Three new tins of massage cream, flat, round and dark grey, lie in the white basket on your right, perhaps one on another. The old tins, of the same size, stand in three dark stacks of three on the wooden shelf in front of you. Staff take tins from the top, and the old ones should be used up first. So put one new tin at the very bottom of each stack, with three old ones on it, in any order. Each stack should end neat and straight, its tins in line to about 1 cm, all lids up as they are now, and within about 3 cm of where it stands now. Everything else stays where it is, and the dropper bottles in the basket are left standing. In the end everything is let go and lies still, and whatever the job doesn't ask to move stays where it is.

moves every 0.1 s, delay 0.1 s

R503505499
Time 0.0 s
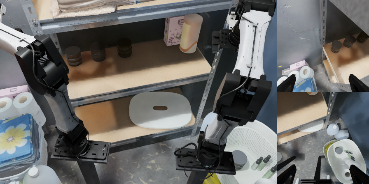C548 R576632415505589545599500489095 L383628437509553584599500489095

R506510499498500500500
R515524497496499500500
R522533496496498500500
R530549495495497500500
R534556495497495500500
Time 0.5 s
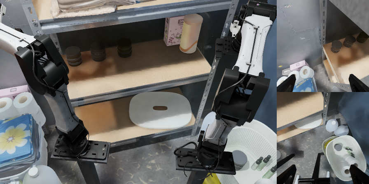C548 R583644412504593536599501486095 L383628437509553584599500489095

R537560496500493500500
R538560498503492499500
R539560499506492498500
R540561500508492497500
R541563500510492497500
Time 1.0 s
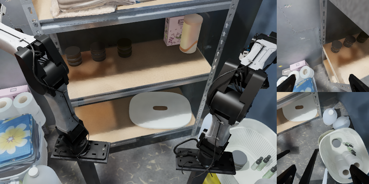C548 R598672405501595531599503486095 L383628437509553584599500489095

R541563500512493497500
R540563498513494496500
R539562497514496495500
R537561494516499494500
R536560492517501493500
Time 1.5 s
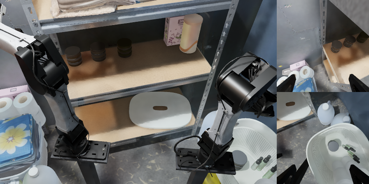C548 R612702397501592538599506484095 L383628437509553584599500489095

R533558490517504493500
R532555490517505492500
R529553493516505491500
R527552495514504490500
R522547501512502490500
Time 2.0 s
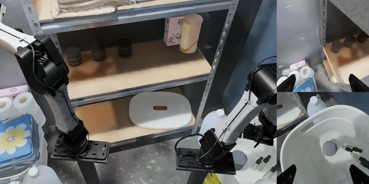C548 R619729387507587548596508472095 L383628437509553584599500489095

R519543504510500491500
R515532507508499492500
R512524508507498493500
R511514508506498494500
R508510507505498496500
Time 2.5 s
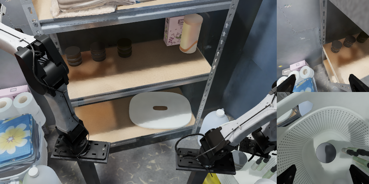C548 R623745386513584552596503471095 L383628437509553584599500489095

R504507505504498498500
R500506504504498499500
R497504503503499501500
R495502503503499502500
R495501503503499502500
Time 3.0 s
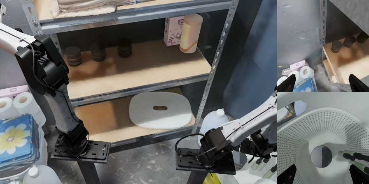C548 R625747387516583553596500472095 L383628437509553584599500489095

R495501503503499502500
R494502502502499502500
R494502502502499503500
R495501501
R497500500
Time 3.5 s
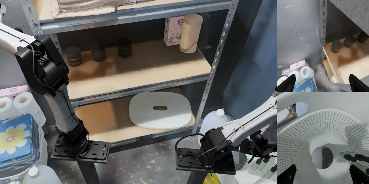C548 R624747388515582555596501472095 L383628437509553584599500489095

R498501499
R498501499
hold
hold
hold
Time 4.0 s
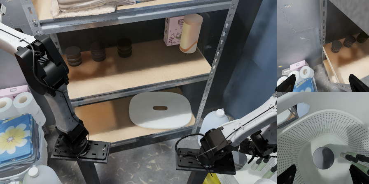C548 R624747388514582556596502473095 L383628437509553584599500489095

hold
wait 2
R501504500 L502501494499499500500
R501508500 L503502489498497500500
R501520501 L509507473496494500500
R503528502 L515508458494490500500
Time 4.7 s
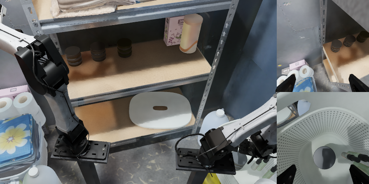C548 R623750388512582555596504473095 L383630436509554583600498491095

R506539503 L527512443492488501500
R508544504501500496500 L538517437490488501500
R510541504501500495500 L552528444489493500500
R510535503501501495500 L560535454488497499500
R510525503501501495500 L568541473490505498500
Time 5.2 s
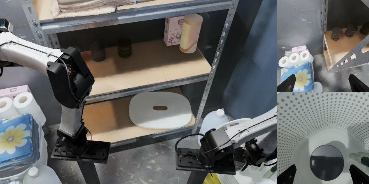C548 R623769388511583555596505473095 L397637414496563578600500505095

R509519503501501496500 L570543486491509498500
R506514502500501497500 L568541500494513498500
R505512502 L565538510495514499500
R504509501 L553533517498511499500
R503507501 L543530522500508500500
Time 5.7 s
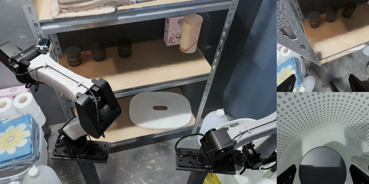C548 R624776388513582556596503473095 L427654412513569571599499483095

R502503501500501498491 L531528529502503500500
R502501501500501498491 L525526536504500500500
R502500501500501499485 L518525547507496500500
R501500501500501499490 L512521556511494500500
R501501501500500499486 L502517566515491499500
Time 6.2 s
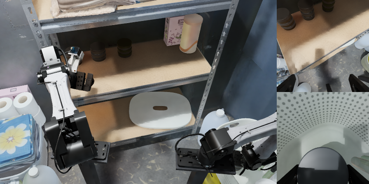C548 R625776388514582556596502473079 L445670422524569568595498469095

R501501500500500499488 L495513572517489499500
R501496500500500500467 L488504569519488499500
R501492500500500500467 L487494563521489500500
R500482500499500500467 L487485549520490501500
R501472501 L489482537518492501500
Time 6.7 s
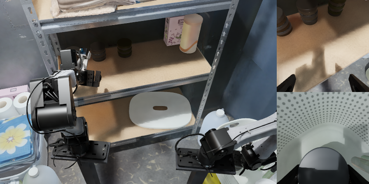C548 R623776388514582556596503472078 L445681442519563575598496479095

R505454502 L492483524514495501500
R512442503 L495488514509497501500
R509432505501499497490 L497491508506498501500
R503429506500498498490 L497494505504498501500
R487432513500492500490 L498496504503498501500
